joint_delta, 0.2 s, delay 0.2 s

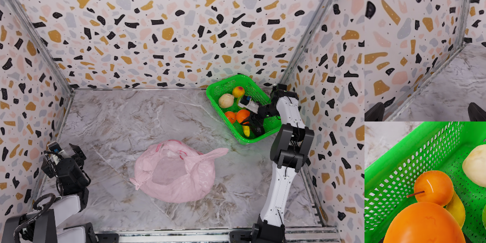R joints -15 141 124 -68 -40 -82, 506 -325 80, 23 61 -76, 93 -36 0, 62. L joints 9 73 10 50 -32 0, 302 446 142, 73 66 -18, 66 -75 -9, 94. Camera -82 -14 924, 56 -2 -83, -2 -100 1

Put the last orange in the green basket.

R503527473548467490460
